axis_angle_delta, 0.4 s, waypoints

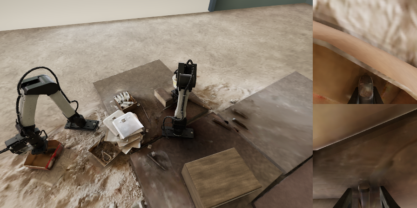R 264 -308 14, -11 12 -99, -75 -66 0, 38. L -198 474 -12, -5 11 -99, 88 47 0, 15. Camera -529 -233 887, 65 6 -75, 10 -99 0

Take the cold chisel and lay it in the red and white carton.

right position: 0.0 -0.2 -0.2; rotation: -0.41 -0.34 0.85 1.1; gripper: 3.3
left rotation: -0.17 -0.65 0.74 0.7; gripper: 0.0
